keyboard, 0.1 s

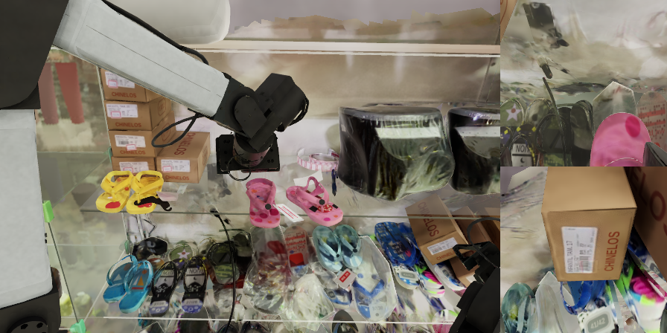R 479 457 542, -8 28 96, 65 74 -16, 82. L -6 252 596, -8 57 82, 99 -2 11, 68. Camera 336, 1 40 92, 100 -2 0

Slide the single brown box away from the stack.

R> x1 L> a16 r2 w17 i2 q2 x9
